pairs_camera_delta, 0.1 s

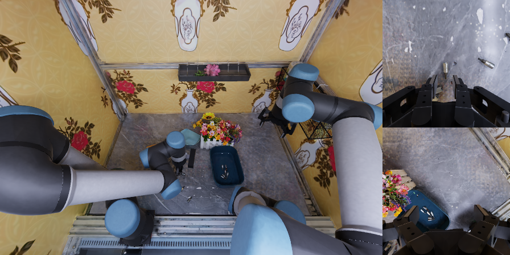R 361 14 712, 3 65 76, 74 50 -45, 85. L -58 231 874, 2 64 77, -16 76 -63, 26. Camera 880, -2 -64 -77

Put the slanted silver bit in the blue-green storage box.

L: position x=+2 y=+4 z=+4 rotation rx=-0.1 ry=-0.2 rz=+0.1 grip=+1
